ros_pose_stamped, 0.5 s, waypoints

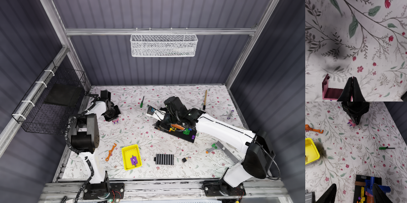R 299 35 195, 38 61 -69, 93 -29 24, 60. L 423 286 49, 30 -19 -93, 37 -88 30, 4. Camera -123 62 872, 63 -1 -78, -2 -100 0
right_pose: {position: {x: 0.2991, y: 0.0351, z: 0.1952}, orientation: {x: -0.714, y: -0.581, z: -0.369, w: 0.129}}
right_gripper: {position: 0.0599}
left_pose: {position: {x: 0.4230, y: 0.2865, z: 0.0488}, orientation: {x: 0.961, y: 0.208, z: 0.130, w: 0.128}}
left_gripper: {position: 0.0042}

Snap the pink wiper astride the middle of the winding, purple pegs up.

right_pose: {position: {x: 0.2991, y: 0.0351, z: 0.1952}, orientation: {x: -0.714, y: -0.582, z: -0.368, w: 0.130}}
right_gripper: {position: 0.0598}
left_pose: {position: {x: 0.4096, y: 0.2021, z: 0.0815}, orientation: {x: 0.910, y: 0.307, z: 0.014, w: 0.280}}
left_gripper: {position: 0.0000}
